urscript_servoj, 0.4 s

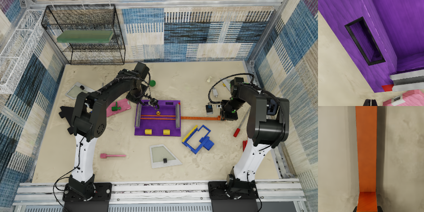R joints -8 111 72 -51 -9 -95, 341 -325 22, -1 15 -99, 100 -4 -1, 14. L joints -26 128 105 -53 -8 93, 447 108 60, 25 1 -97, -85 48 -22, 0. Camera -102 -11 898, 51 1 -86, -1 -100 -2
servoj([-0.1316, 1.9416, 1.2491, -0.8841, -0.1500, -1.6581]) # right
rq_move(217) # right
servoj([-0.4620, 2.2288, 1.8300, -0.9286, -0.1323, 1.6267]) # left
rq_move(255) # left

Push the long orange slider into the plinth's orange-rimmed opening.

rq_move(255) # right
servoj([-0.4541, 2.2405, 1.7818, -0.8871, -0.1117, 1.6496]) # left
